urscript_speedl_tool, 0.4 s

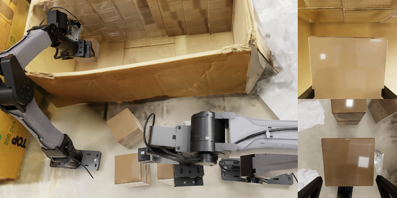R -84 657 116, -31 95 1, -3 -2 100, 92. L -481 773 591, 4 95 30, 100 -1 -10, 78. Camera 853, -23 88 41, 97 25 0

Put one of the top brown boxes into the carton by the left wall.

speedl(in_tool([-0.001, 0.001, 0.001, 0.00, 0.00, 0.00]), a=5) # right
rq_move(0) # right
speedl(in_tool([-0.003, 0.001, 0.037, 0.00, 0.01, 0.00]), a=5) # left
rq_move(78) # left
